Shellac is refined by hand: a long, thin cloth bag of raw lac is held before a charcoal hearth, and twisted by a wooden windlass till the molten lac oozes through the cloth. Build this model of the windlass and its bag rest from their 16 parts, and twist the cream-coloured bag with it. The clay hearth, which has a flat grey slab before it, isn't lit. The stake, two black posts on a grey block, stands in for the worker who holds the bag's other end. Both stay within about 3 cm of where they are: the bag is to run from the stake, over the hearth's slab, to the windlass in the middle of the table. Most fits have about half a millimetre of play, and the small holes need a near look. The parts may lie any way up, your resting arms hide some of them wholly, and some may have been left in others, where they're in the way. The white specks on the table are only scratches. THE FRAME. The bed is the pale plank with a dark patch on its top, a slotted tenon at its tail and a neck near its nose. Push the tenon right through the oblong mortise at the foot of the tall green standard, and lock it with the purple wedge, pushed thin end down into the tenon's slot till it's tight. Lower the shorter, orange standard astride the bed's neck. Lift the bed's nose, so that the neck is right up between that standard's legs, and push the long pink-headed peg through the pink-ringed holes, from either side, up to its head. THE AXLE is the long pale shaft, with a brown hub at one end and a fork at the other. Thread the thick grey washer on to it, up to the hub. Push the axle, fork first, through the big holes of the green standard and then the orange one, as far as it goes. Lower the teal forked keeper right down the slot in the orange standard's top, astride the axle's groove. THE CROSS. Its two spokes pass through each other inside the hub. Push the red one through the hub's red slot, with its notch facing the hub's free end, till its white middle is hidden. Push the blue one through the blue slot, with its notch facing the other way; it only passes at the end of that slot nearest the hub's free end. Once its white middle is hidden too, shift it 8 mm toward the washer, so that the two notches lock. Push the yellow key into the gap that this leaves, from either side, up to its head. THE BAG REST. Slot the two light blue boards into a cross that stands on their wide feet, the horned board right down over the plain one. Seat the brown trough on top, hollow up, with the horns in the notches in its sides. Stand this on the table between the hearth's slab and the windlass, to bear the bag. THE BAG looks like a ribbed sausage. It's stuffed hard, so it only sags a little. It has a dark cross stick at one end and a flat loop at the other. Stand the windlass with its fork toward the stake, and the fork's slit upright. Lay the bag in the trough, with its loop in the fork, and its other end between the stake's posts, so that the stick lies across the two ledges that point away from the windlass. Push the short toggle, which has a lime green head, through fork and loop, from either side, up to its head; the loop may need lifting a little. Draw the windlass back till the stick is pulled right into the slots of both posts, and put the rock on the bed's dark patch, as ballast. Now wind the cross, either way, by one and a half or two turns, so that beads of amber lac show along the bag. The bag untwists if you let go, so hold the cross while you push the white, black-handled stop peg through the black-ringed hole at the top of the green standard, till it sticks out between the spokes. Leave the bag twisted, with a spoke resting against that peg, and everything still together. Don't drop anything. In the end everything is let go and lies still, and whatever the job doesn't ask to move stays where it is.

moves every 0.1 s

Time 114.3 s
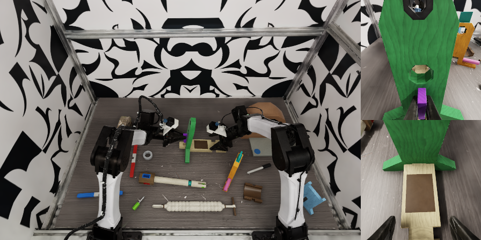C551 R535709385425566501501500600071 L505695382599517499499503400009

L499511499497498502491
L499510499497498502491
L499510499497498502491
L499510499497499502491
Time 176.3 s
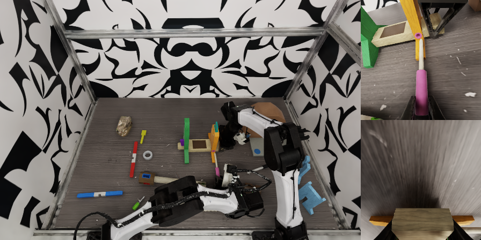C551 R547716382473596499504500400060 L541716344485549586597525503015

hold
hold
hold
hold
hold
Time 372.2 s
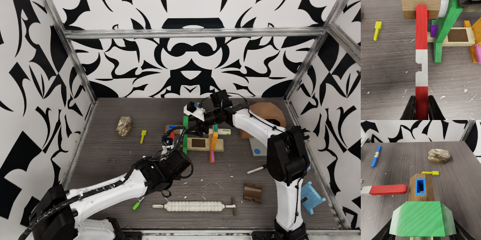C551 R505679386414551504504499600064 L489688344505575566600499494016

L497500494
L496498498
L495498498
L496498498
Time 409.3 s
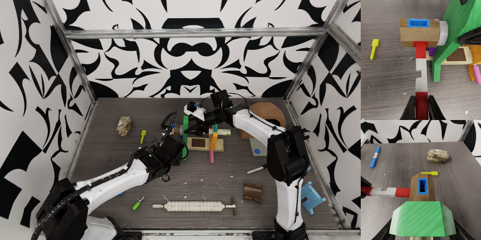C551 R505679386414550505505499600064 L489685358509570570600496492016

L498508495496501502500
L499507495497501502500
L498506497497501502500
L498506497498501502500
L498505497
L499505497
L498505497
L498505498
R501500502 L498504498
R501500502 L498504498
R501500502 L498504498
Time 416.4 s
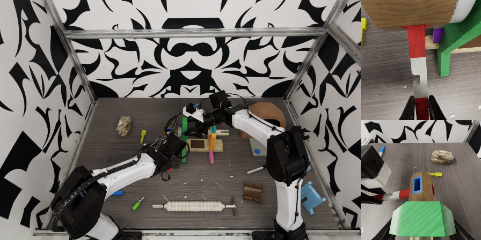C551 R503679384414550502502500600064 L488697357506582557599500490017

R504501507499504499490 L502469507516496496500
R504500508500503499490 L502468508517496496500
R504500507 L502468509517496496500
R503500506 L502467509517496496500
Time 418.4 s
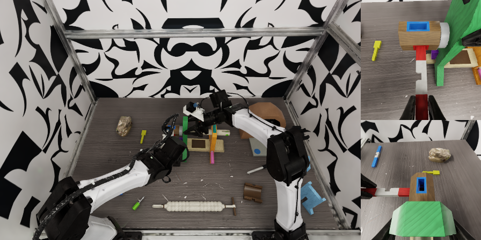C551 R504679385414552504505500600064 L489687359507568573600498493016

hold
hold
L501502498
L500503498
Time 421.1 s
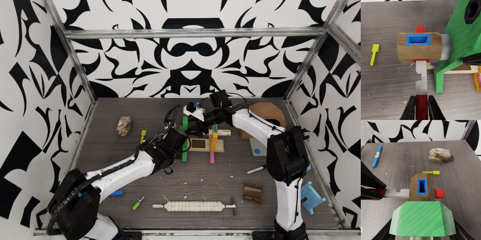C551 R504679385414551504504500600064 L490685365506571570600499493016

L497502505
L497502505
L497501503
L497501502
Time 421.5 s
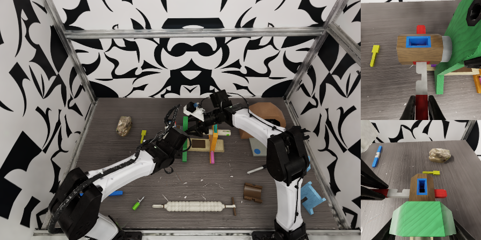C551 R504679385414551503504500600064 L490686366505571570600499494016

L497501501
L497500501
L497500501
L497500501
L498501501
L498500501
L498501501
L498500500
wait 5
L500501502498499500500
L502502504496499500500
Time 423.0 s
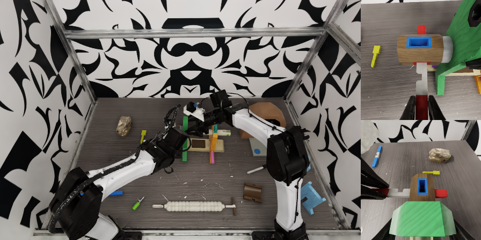C551 R504679385414551503504500600064 L490686367504571571600500494016

L502501506496500500500
L502500506497502500500
L503501502497504499500
L503501502497505499500
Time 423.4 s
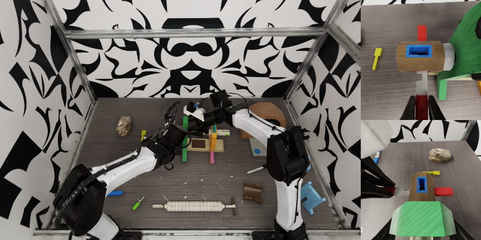C551 R504679385414551503504500600064 L489686369503571570600501495016

L504501504497503499500
L505501505497502499500
L506501506498500499500
L506501505
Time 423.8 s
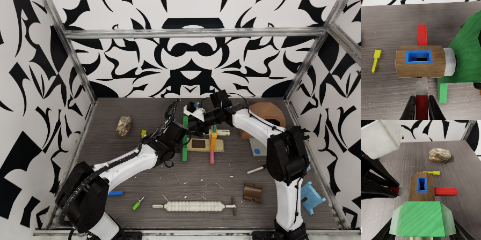C551 R504679385414551503504500600064 L489686372503571570600501495016

L505501504
L504501504498503499500
L504501504497504498500
L504501504497505498500
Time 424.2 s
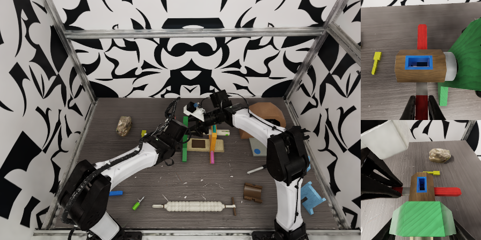C551 R504679385414551503504500600064 L489686374503571570600501495016

L505501505498503498500
L506501507
L506500508
L505500508
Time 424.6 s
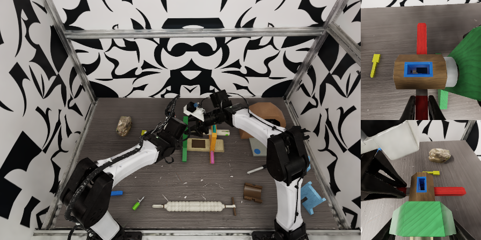C551 R504679385414551504504500600064 L489686376503571570600501495016

L505500503
L505500501498502499500
L505501500498502499500
L505500499498502499500
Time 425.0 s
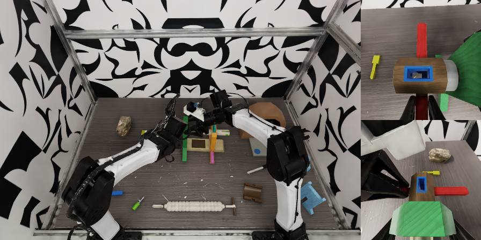C551 R504679385414551504504500600064 L489686377503571570600501495016

L504501498498502499500
L505501498498502499500
L504501498498502499500
L504501498498502499500
L504501497498502499500
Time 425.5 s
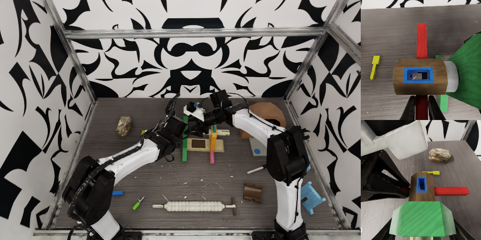C551 R504679385414551504504500600064 L490686377503572570600501495016

L504501497
L504501497
L504501498
L503501498
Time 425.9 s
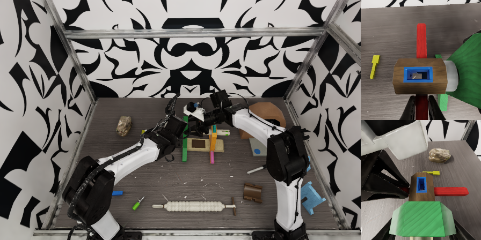C551 R504679385414551504504500600064 L490686377503572569600501495016

L503501498
L503501498
L502502498
L501503498499501501500
L501503498499501501514
L500503498499501501509
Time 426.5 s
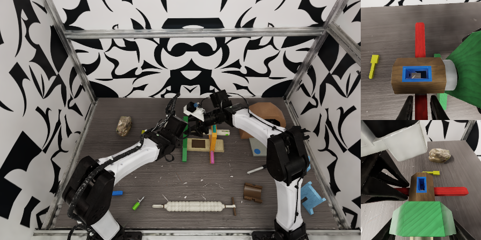C551 R504679385414551504504500600064 L490686377504573569600500494025

L500503499
L499502499
L499502499
L499502500
L499502500
L498503498499499501500
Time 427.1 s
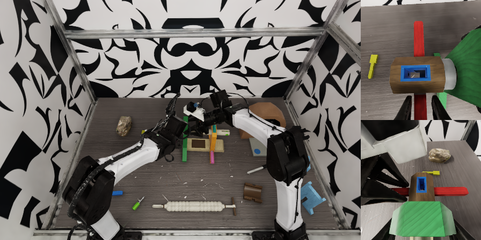C551 R504679385414551504504500600064 L490686377505573568600500493026

L498503497497499501500
L498504493494499501500
L498505492492499500500
L500503493493499499500
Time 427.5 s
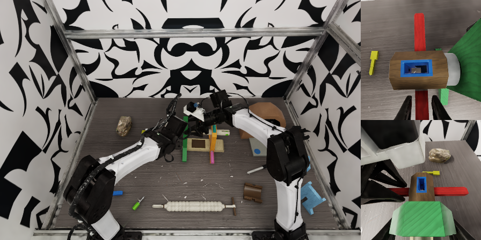C551 R504679385414551504504500600064 L490688375503576564600502492026

L500503492493499498500
L499504491492498498500
L499504492492498499500
L499502495494498499500
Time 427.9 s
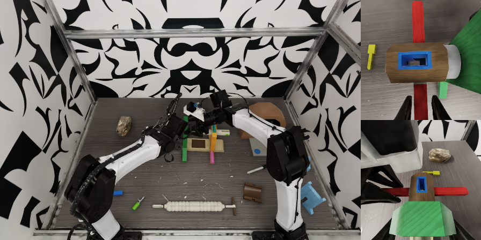C551 R504679385414551504504500600064 L490689373503581559600502492026

L499502498496498499500
L498501500498498499500
L499500502
L499499504
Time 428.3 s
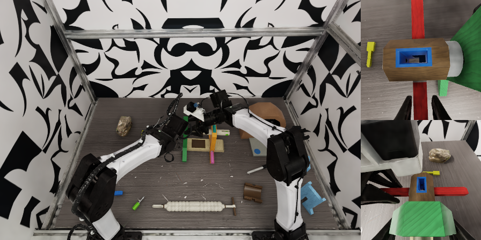C551 R504679385414551504504500600064 L490690372503582557600502492026

L499498505
L499498504
L499498503
L499498502
L499498502
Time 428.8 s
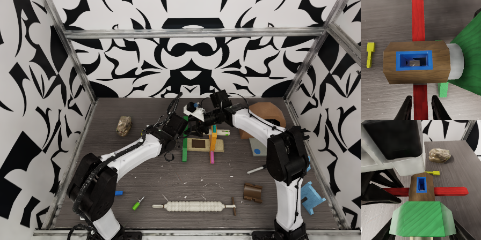C551 R504679385414551504504500600064 L490689373503582557600502493026

L499498502
hold
hold
hold
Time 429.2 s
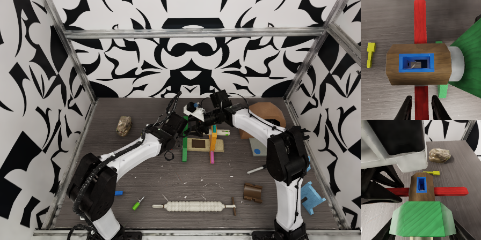C551 R504679385414551504504500600064 L490689373503582557600501494026

hold
L500500500500500500495
L500500500500500500495
L500500500500500500495
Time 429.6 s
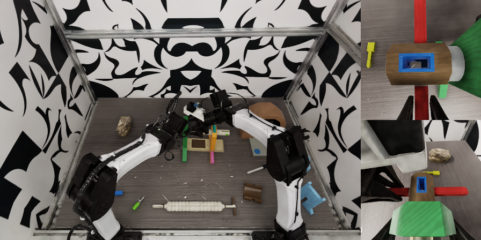C551 R504679385414551504504500600064 L490689373503582557600500494020

L500500500500500500495
L500500500500500500495
L500500500500500500495
L500500500500500500495
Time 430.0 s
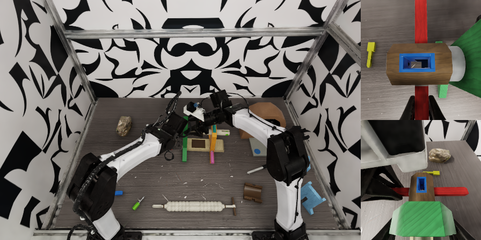C551 R504679385414551504504500600064 L490689373503582557600500494016

L500500500500500500495
L500500500500500500495
L500500500500500500509
hold
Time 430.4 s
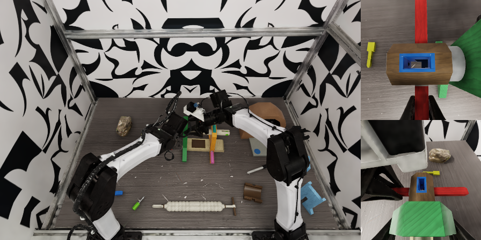C551 R504679385414551504504500600064 L490689373503582557600500494016

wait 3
L500500500
L500499501
L500499502
L501499502
L500499502
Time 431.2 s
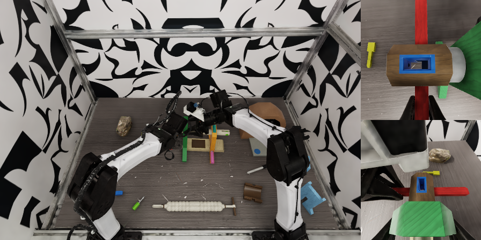C551 R504679385414551504504500600064 L490689374503582557600500494016

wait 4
L500499502
L501500502
hold
hold
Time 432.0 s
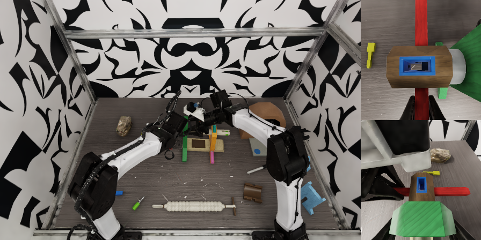C551 R504679385414551504504500600064 L490689374503582557600500495016

hold
hold
L500500500501500500514
L500500500501500500514
L500500500501500500508
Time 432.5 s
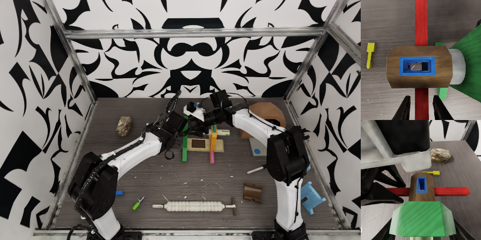C551 R504679385414551504504500600064 L490689374503582557600500495029

hold
hold
hold
L500494493
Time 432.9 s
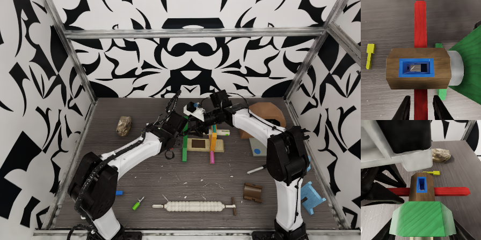C551 R504679385414551503504500600064 L490689375503582558600500495029

L501487488500501500500
L499476480
L498465473
L497468478
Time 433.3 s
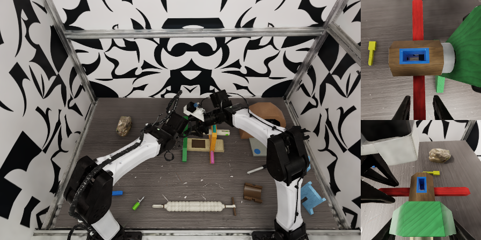C551 R504679385414551503504500600064 L490684370504582557600500493029

L497476487
L495488494
L496494495
L497493496
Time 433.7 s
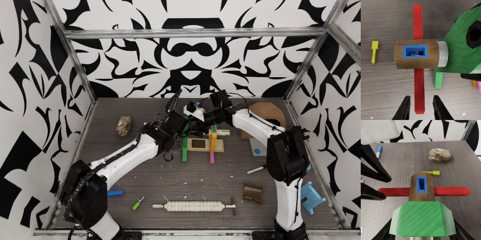C551 R504679385414551503504500600064 L490682368504582557600500493029

L497493497
L498492498
L500493499
L500493499
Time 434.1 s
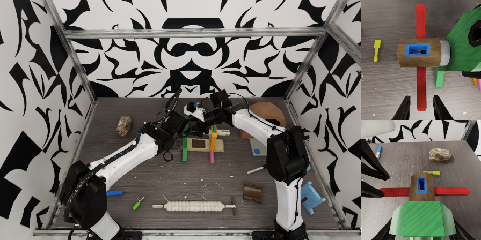C551 R504679385414551503504500600064 L489681368503582557600500494029

L500496500
hold
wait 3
L495499498498503502500
L489497495496505504500
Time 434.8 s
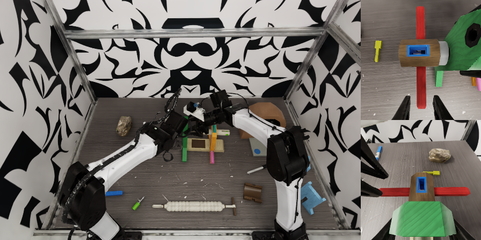C551 R504679385414551503504500600064 L489680367503582557600501493029

L481494488493511507500
L475491482490516509500
L472493478487520511500
L472496474485522512500
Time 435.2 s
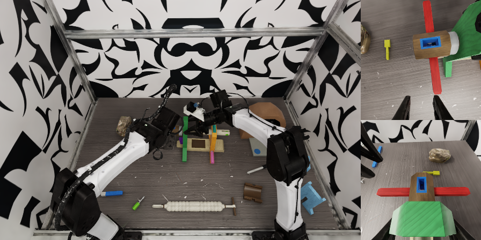C551 R504679385414551503504500600064 L481676364502586552598508482029

L473505472483524513500
L472511470482525514500
L472518469482525513500
L472522469483525513500
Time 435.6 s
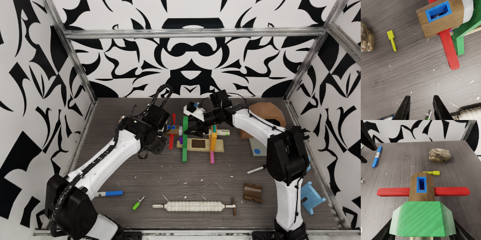C551 R504679385414551503504500600064 L472676357499592540591517462029

L472527468482525513500
L471531467481525513500
L471532468481524513500
L471532468481524512500
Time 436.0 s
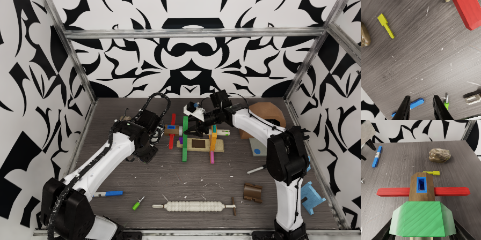C551 R504679385414551503504500600064 L463683350493596527578522442029

L471530468482524512505
L471529468482524512505
L470529468482524512500
L468528469482524512500
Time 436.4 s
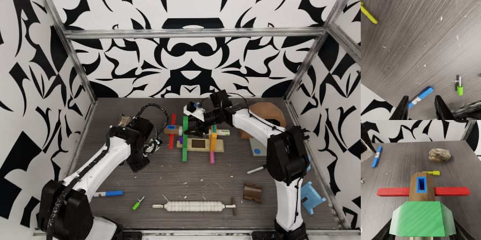C551 R504679385414551503504500600064 L454690343486598516561521424034

L467528469482523513500
L467527469482523513500
L468527469482524513500
L467526469482523513500
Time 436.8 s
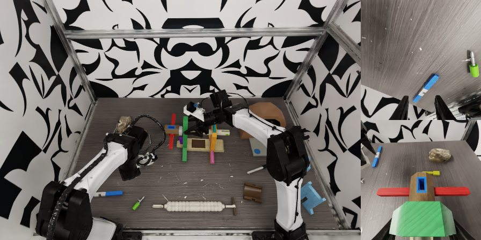C551 R504679385414551503504500600064 L444697335476597506542516411034

L469525472484522512500
L472522476486520510500
L477518480488517508500
L484513486490512506500
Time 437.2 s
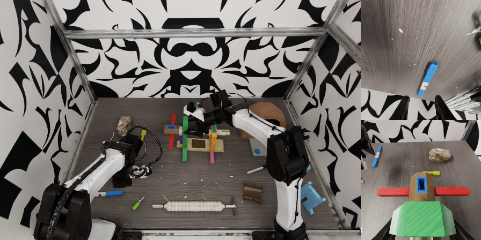C551 R504679385414551503504500600064 L436703329466594501524510404034

L487512487491510505500
L488513486491509504500
L488514483491507504500
L489512484491507503500
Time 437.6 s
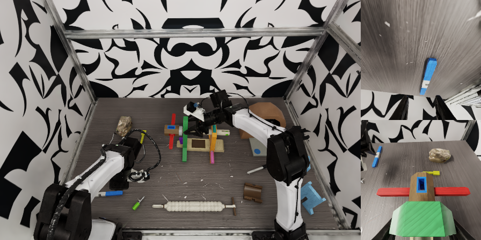C551 R504679385414551503504500600064 L433705328462592500516507402034

L490511486492506503500
L490511486492505503500
L490512485492505503500
L491511485492505503500
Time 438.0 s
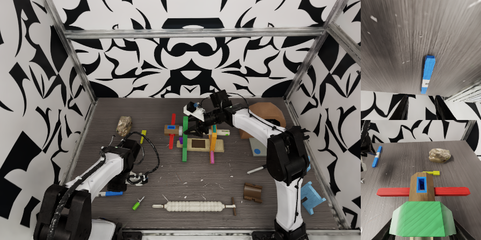C551 R504679385414551503504500600064 L431706327459591500511505401034

L493509486493503502500
L496507488494502501500
L497507488494501500500
L497507488494501500500
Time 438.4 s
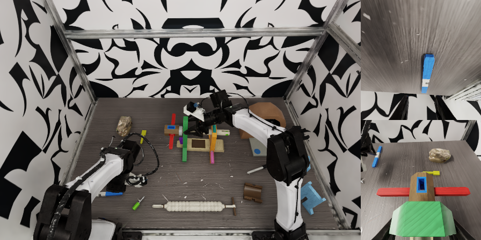C551 R504679385414551503504500600064 L430706326458591500509504400034

L497507488494501500500
L498506489495500500500
L499503493497500499500
L500502495
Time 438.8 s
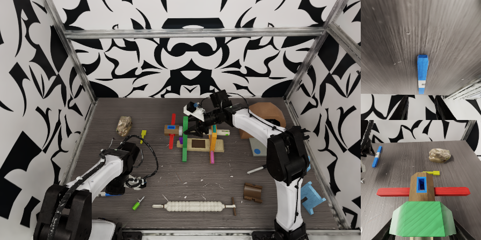C551 R504679385414551503504500600064 L429708324457590497509501400034

L501501496
L502501497
L502501498
L501500498
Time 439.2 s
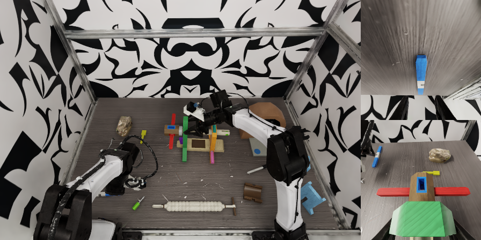C551 R504679385414551503504500600064 L429708324458591497509500400034

hold
hold
hold
hold
L498505500
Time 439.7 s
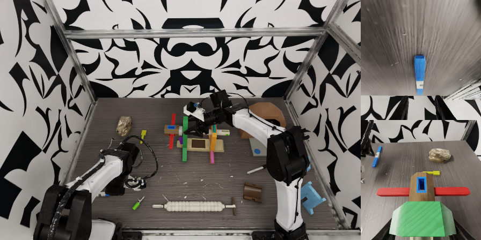C551 R504679385414551503504500600064 L430708323458591496509499400034

L495510500
L492516502
L491519505
L492518508
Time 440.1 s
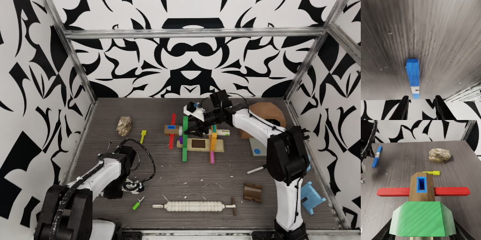C551 R504679385414551503504500600064 L427712321459591494510497401034

L494517509
L495513511503502501500
L496512510
L495511509
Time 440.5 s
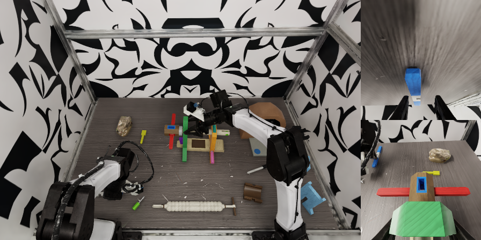C551 R504679385414551503504500600064 L426716321459591495509498400034

L494510508
L494510507
L495508507
L496506507
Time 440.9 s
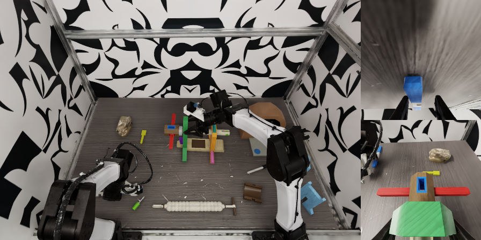C551 R504679385414551503504500600064 L425719322459591495508498400034

L497504507
L497502506
L497502505
L497502504
